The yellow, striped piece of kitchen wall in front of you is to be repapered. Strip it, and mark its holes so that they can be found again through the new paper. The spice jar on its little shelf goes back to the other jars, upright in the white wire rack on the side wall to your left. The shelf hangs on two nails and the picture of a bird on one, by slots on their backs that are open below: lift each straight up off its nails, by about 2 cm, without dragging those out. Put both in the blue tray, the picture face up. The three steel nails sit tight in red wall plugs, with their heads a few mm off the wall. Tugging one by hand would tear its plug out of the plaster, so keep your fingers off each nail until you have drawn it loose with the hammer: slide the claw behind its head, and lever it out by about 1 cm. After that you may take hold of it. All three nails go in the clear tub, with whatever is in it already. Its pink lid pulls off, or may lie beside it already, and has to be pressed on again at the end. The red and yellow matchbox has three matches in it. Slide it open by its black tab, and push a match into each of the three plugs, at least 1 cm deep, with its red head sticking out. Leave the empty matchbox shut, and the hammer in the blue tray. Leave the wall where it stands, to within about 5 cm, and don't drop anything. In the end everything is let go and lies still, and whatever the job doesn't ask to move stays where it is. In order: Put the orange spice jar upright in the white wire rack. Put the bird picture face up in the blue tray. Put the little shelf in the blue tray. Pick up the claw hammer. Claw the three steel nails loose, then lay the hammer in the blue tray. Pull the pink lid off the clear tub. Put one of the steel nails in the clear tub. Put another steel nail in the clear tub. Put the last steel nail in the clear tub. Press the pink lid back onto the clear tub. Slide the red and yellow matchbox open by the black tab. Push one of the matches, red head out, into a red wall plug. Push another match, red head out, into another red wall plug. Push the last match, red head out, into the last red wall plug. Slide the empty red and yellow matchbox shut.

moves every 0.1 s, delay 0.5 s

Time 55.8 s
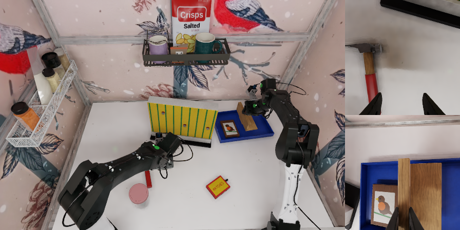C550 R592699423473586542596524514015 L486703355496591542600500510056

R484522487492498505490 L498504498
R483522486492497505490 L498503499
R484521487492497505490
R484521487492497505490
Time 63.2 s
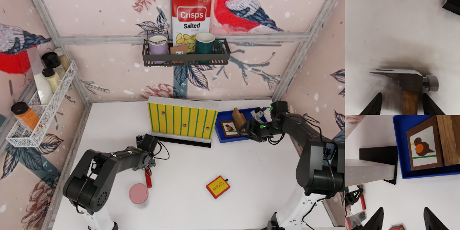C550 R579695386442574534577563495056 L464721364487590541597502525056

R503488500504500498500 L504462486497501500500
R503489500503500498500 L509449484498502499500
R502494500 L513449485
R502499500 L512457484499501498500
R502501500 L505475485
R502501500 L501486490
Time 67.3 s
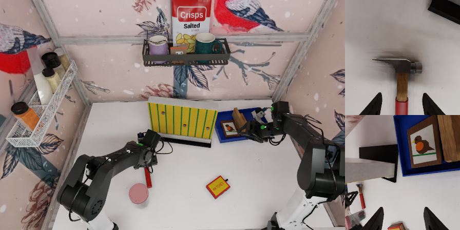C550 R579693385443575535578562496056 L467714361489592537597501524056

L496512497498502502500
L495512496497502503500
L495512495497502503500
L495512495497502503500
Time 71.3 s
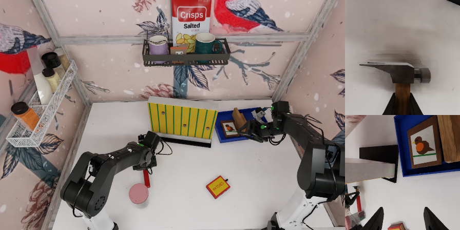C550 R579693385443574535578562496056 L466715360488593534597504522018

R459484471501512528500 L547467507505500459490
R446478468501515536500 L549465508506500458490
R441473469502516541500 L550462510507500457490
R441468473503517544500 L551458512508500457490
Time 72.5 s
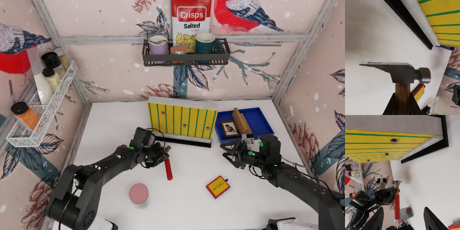C550 R548686358422535552528594479056 L494700360562571534565430528018

R488501502500509504500 L535439508514504465490
R498503505500509503500 L523440506515503474490
R505502507500507503500 L513444503515503482490
R504503506500505502500 L509454502513503487490
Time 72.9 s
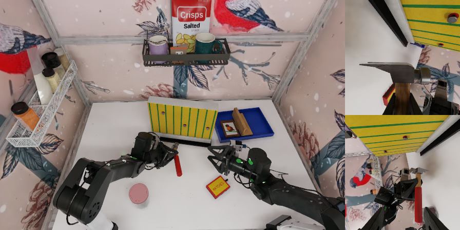C550 R534678353420518557508598481056 L505698362581545538535411530018

R503505503499503502500 L508463499511504491490
R502506502499503501500 L507468498510504492490
R502506502499503501500 L507470498509504493490
R502506502 L507470498509504493490
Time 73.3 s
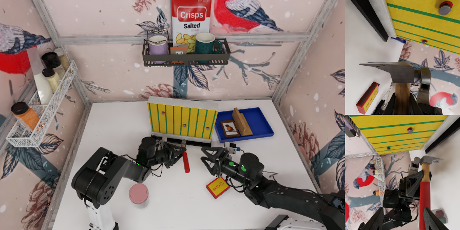C550 R528677351422515561504598482056 L514693365589523540512405529018

R501506501 L507471498509504493490
R501506501 L507471499509504493490
R501506501 L507471499509503493490
R501506501 L507471499509503494490
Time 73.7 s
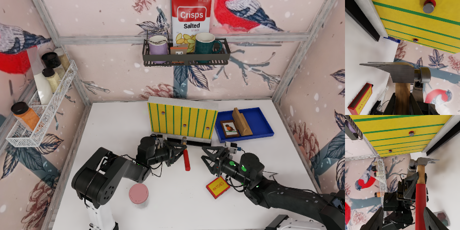C550 R529676352423514562503598482056 L514691365589519541508404526018

R501506501 L506471499510503494490
R501506500 L506471499510503494490
R501506501 L506471499510503494490
R501506501 L506472499509503494490
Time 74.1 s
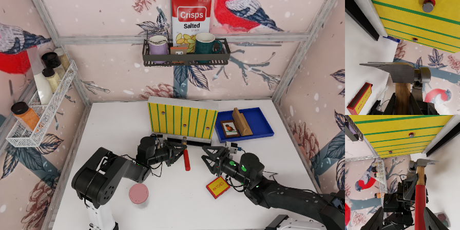C550 R529676352424514563503598482056 L514690365590519540508404526018

R501506501 L506472499510503494490
R501506500 L506473499509503494490
R501506500 L506474499509503494490
R501505500 L506475499508503495490
R500505500 L506475499508503495490
R500505500 L506476499507503495490
R500505500 L506476499507503495490
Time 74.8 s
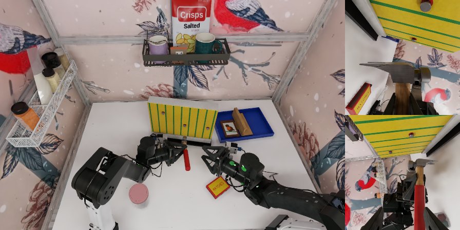C550 R529676352424514563503598482056 L514690365590518540507404526018

R500504499 L506476499507503495490
R500504499 L506476499507503495490
R500504499 L506476499507503495490
R501504499 L505477500507502495490
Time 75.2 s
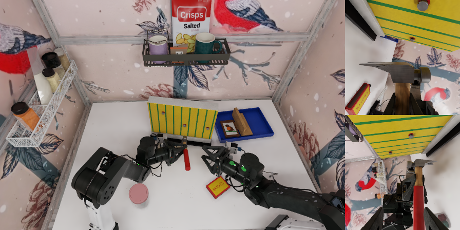C550 R529677353424514563503598482056 L514689365590517540507403525018

R500504499 L504479501507501496490
R500504499 L502482502506501497490
R500504499 L501485502505500498490
R500504499 L501487503504500498490
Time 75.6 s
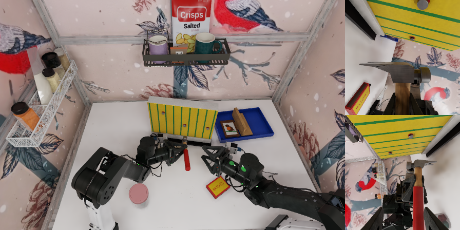C550 R529677353424514564503598482056 L515689365590516540507403524018

R500504499 L501488503504500498490
R500504499 L501489503503500498490
R500504499 L501489503503500498490
R500503499 L501490503503499499490
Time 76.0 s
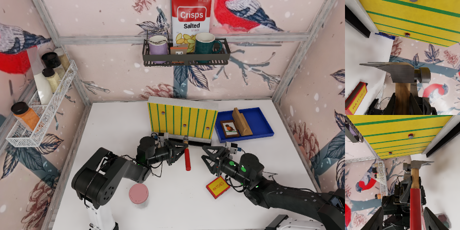C550 R529677353424514564502598482056 L516686364591513539505402522018

L501490503503499499490
L501490503503499499490
L500490504503499499490
R490506502499500502506 L500490504503499499490
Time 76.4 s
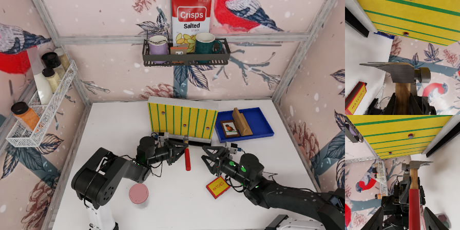C550 R529677353424514564502598481056 L516686364592513538505402521018

R481512504499500504506 L500490504503499499490
R473515506498500505500 L500490504503499499490
R472507509500501506500 L500490504503499499490
R474491512503502508500 L500491503503499499490
R476481514505502508500 L500495502
R478480514505503507500 L499499502
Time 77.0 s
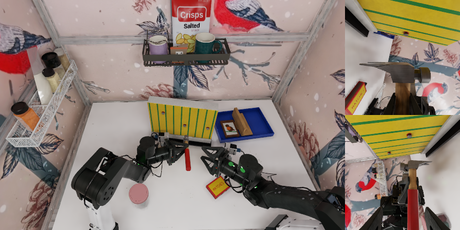C550 R527679352424515563502598480060 L516686364592512538505402521018

R479485512504502504500 L499501502
R486490509502502503500
R493493507
R498494506
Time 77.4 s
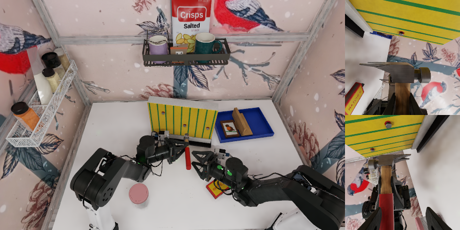C550 R519688353423518561502597475062 L516683364592511538503402519018

R498495505
R497495504
R497495504
R497495504
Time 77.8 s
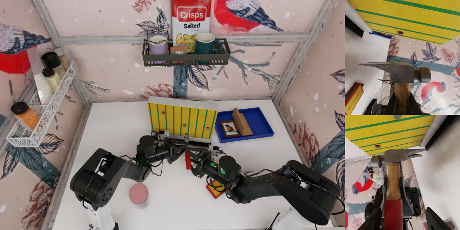C550 R513685355423513562498597477062 L516683364592510538503402519018

R497495504
R497495504
R498496503
R499498502
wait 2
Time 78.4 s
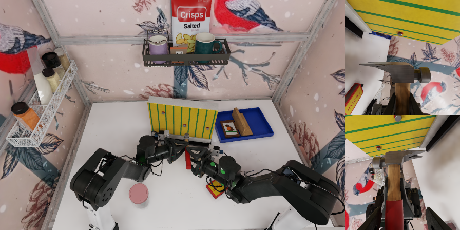C550 R513684355424513563497597477062 L516683365592510539503402518018

hold
hold
R500499501501500500460
R500499501501500500460
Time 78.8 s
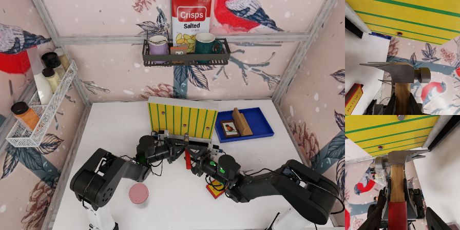C550 R512683356423512563497598478062 L516683365592510539503402518018

R500500501500500500460
R501506499499500498478
R501506499499499498479
R501506499499499498479
R501506499499499498479
R501506499
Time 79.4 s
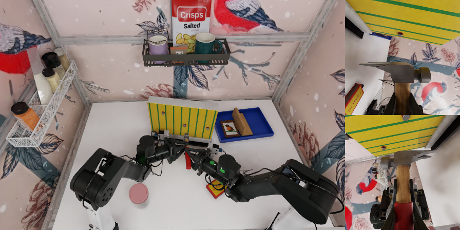C550 R512682357424509564495598480022 L516683365591510539504402518018

R501506499
R500506498
R500505498
R500505498
R501505499
R501505499
R500505498
R500505498
R500505498
R501505499
R500505498
R500505498
R500505498
R501505499
R501505499
R501505499
R500505498
R500505498
R500505498
R500505499
R500505498
R500505498
R500505498
R501505499
R501505499 L500499500500500500540
R501505499 L500499500500500500540
R500504498 L500501500499500500540
R500496498 L499507498497500502523
R499494498 L499508498496500502517
R499493499 L499510498495500502506
R500491500502500502490 L499511498495500503500
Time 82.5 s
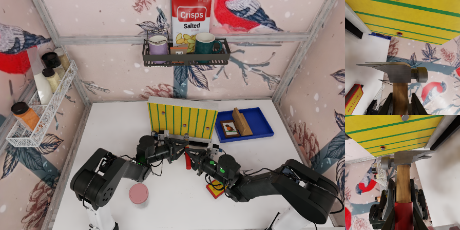C550 R512683357424511564496598479022 L516682365592509539503401516041

R500491500503500502490 L499512498494500503500
R500491500503500502490 L499512498494500503500
R500491500503500502490 L486511492494500503500
R500491500503500502490 L473510486494500503500
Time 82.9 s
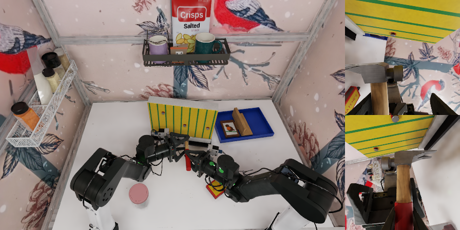C550 R512686356424514563499597476022 L516680365592506539501401513077

R500491500503500502490 L458509479495501504500
R500491500503500502490 L449507475496501505500
R503493503504500492490 L446509474502502515500
R505495506505500482490 L445516472505504525500
R506495508506500473490 L444524471509505535500
R505491511508499469490 L444534470508505542500
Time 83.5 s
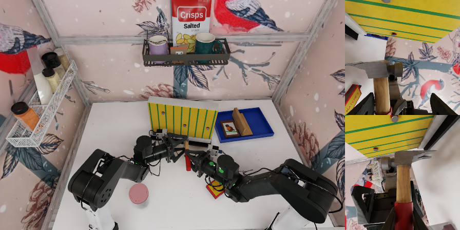C550 R512686356424515563499597476022 L512680364591507540501401514077

R507496512508500466490 L443541469507506546500
R511505511506501463490 L438542467508505549500
R514510510505501461490 L432539463511505552500
R516508510505501460490 L429535460513506553500
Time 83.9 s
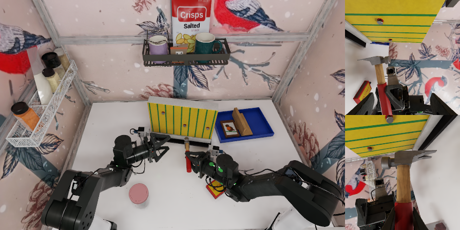C550 R513688356425522562509597476022 L494673361589511545512401500077

R515503509506501461490 L431534458513506553500
R514501509507500461490 L437535458511507551500
R515504509507501461490 L442534459509507548500
R516509509506501459490 L443529463510507547500
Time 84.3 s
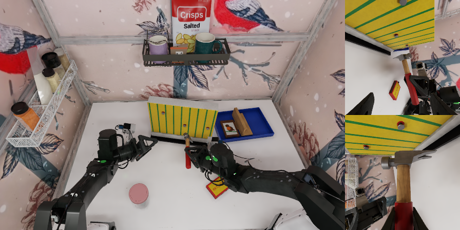C550 R514687359433540563538591483022 L478675360580533551546413484077

R518511509505502459490 L451525466508506541500
R519508510505502459490 L460525469506506535500
R520503515506502463490 L480528473498506522500
R521501519506503467490 L494528477493505511500
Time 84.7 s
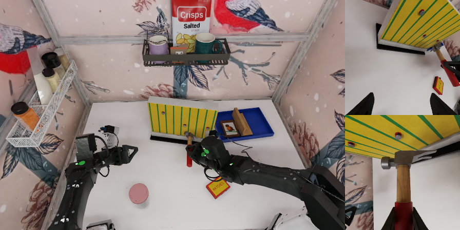C550 R516687362449557565567573488022 L455677354555554564582453469077

R520498523505503476490 L504525480490504503500
R518496525504503484490 L507524481490502499500
R515494519504503490490 L508524481489501497500
R513492514504504493490 L508523481489501496500
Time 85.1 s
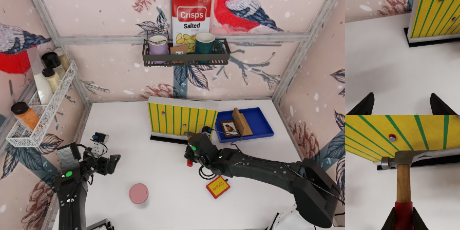C550 R518691365471569566589545492022 L437678350530559575593498464077

R508492508504503495490 L508522482489501496500
R505492506503503496490 L508522482489500495500
R504492506503503497490 L508522482489500495500
R504492505503503497490 L508522482489500495500
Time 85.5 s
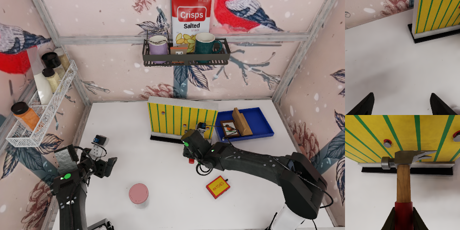C550 R520693370484572567596527495022 L435678349527560575592508461077

R505492505503503497490 L508522482489500495500
R505492505503503497490 L508522482489500495500
R505492505503504497490 L508522482489500495500
R504492505503504497490 L508520483490500495500
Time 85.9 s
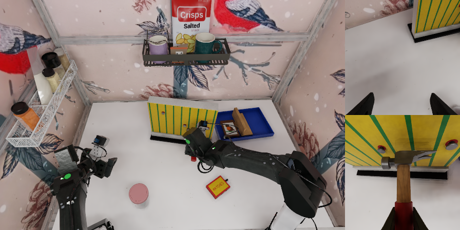C550 R522693371486572568597524494022 L435679349527560575591508460077

R504492505503504498490 L506514486492500496500
R504492506503504498490 L504509490494500497500
R504492506503504498490 L503506493496500498500
R504492506503504498490 L503505494496500498500
R504492506503504498490 L502505494497500498500
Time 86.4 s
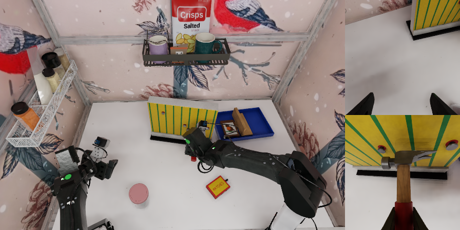C550 R522693371486572568597524495022 L436681347528563573592505460077

R504492506504504498490 L502505494497500498500
R504492506504504498490 L502505494497500498500
R504493505503503498490 L503504495497500498500
R503493504503503498490 L503504495497500498500
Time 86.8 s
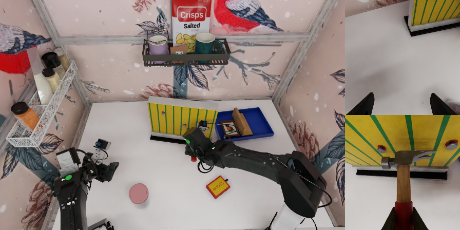C550 R522693371486572568597524495022 L436683346529564571592503460077

R503494504503503499490 L503504495497500498500
R503494504502503499490 L503503496497500498500
R502494504502502499490 L503503496
R502494504502502499490 L503503496
R502494504502502499490 L503503497
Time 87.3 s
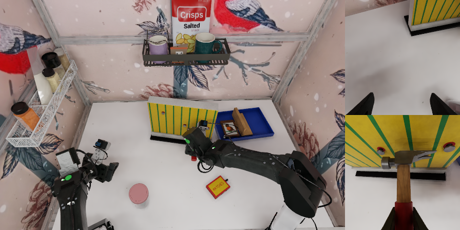C550 R523692372487572568597523494022 L436683345529565571592503460077

R502494504502502499490 L503503497
R504495505503503498490 L502503497
R506496505503503498490 L502503497
R508497506503503498490 L503502497
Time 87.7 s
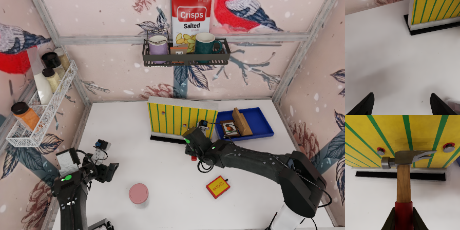C550 R523692372487572569597523494022 L436683345529565570592502460077

R508497507504503498490 L503503497
R509498506503504499490 L503503497
R510499506502506499490 L502503497
R511500505502507500490 L502503497
R512501504501507500490 L503502497
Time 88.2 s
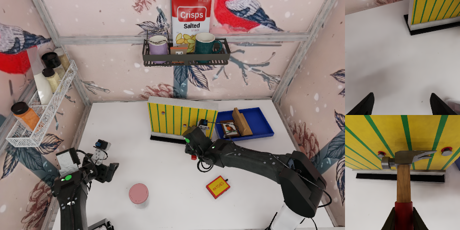C550 R523691373488571570597523493022 L436683345529565570592502460077

R513502503500508500490 L503502497
R514503502500508500490 L503503497
R515503502500509500490 L502503497
R515504502499509500490 L502503497
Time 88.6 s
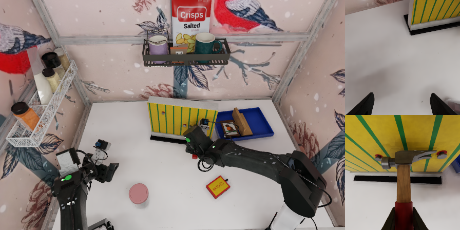C550 R524691374491570571597521492022 L436683345529565570592502460077

R514503501500507500490 L503503497
R512502501500506499490 L503503497
R510501501501505499490 L502502497
R510501501501505499490 L502502497
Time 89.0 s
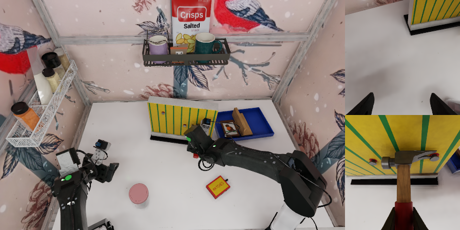C550 R526691374493570571597522487022 L436683345529565570592502460077

R510501501501505499490 L503502497
R509501501501505499490 L502502497
R509501501501504498490 L502502497
R510501501501504498490 L502502497
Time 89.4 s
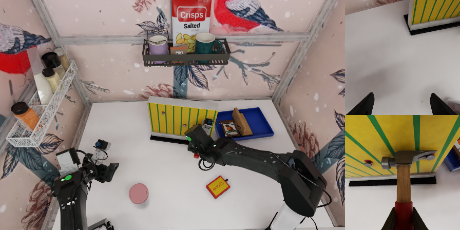C550 R528691375495570571596523484022 L436683345529565570592502460077

R509501501501504498490 L502502497
R509501501501504498490 L502502497
R509501501501504498490 L502502497
R509501501501504498490 L502501498
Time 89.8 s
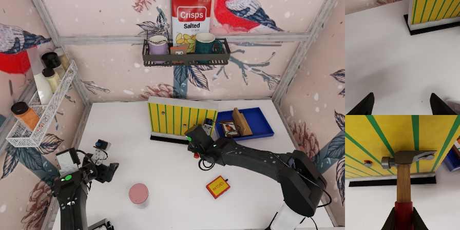C550 R528691375495570571596523484022 L436684345529565570592502460077

R510501501501504498490
R509501501501504498490
R509501501501504498490
R509501501501504498490
R509501501501504498490
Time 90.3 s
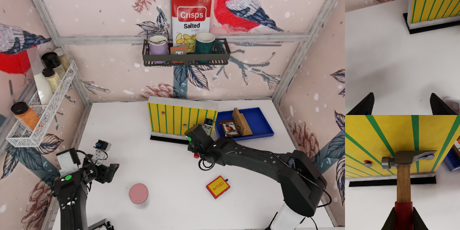C550 R528691375495570571596523484022 L437684344530566569592501460077

R508500501501503498490
R508500501501503498490
R508500501501503498490
R508500501501503498490
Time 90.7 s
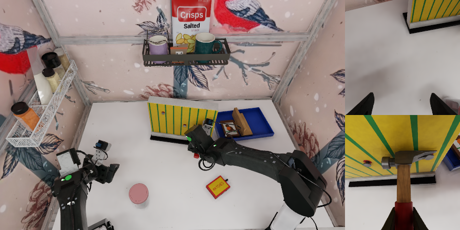C550 R528691374495571571596523483022 L437684344530566569592500460077

R508500501501503498490
R508500501501503498490
R508500501501503498490
R508500501501503498490
R511501501500502498490
R514502500500501499490
R516502499499500499490
R518502499498499500490
R517501499
R516501499
R513501500497504499490
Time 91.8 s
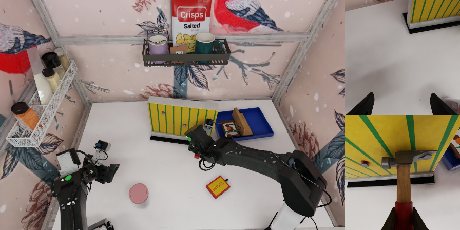C550 R529692374496571571596523483022 L437684344530566569592500460077

R510501500497507499490
R507500501496510499490
R505500501496513499490
R504500501496514498490
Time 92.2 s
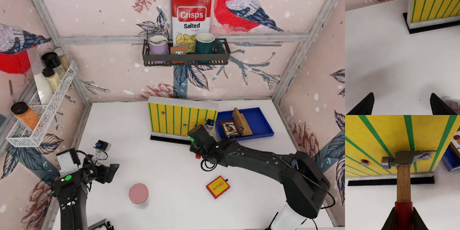C550 R529692374494570571596524485022 L437684344530566569592500460077

R503501501497514498490
R502501502497514498490
R501501502497514498490
R500501502497514498490
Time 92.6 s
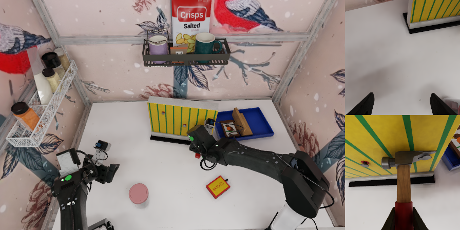C550 R529691374495572570595525482022 L437684344530566569592500460077

R499501501497514499490
R499500502498513499490
R498500502498512499490
R500501502498509499490
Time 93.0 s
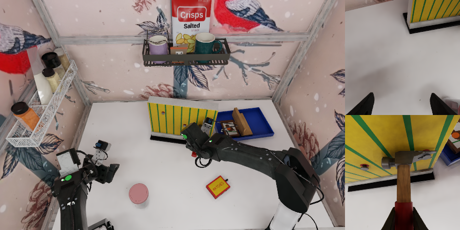C550 R527691375502574567593524472022 L437684344530566569592500460077

R502501502499506499490
R503501502500504499490
R503501502500503499490
R503501502
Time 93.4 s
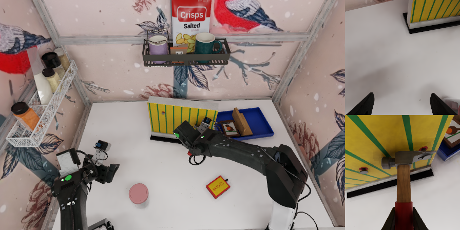C550 R525690375509576565589522461022 L437684344530566569592500460077

R503501502
R499500502500500499490
R495500501500497498490
R490499501501495498490
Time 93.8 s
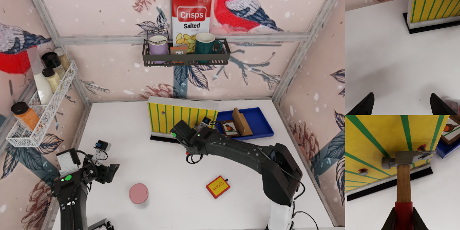C550 R524690375512576564588522457022 L437684344530566569592500460077

R487499501501492498490
R487499501501493499490
R483498501500491500490
R480497501501490501490
R478497501501489501490
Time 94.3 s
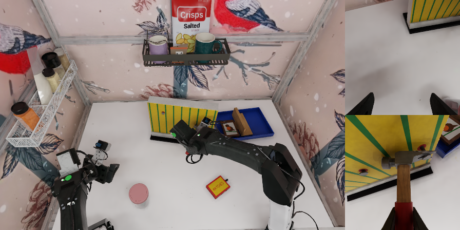C550 R524690375512576564587522457022 L437684344530566569592500460077

R476496502501488502490
R474496502501488503490
R472495502501488504490
R473496502501489505490
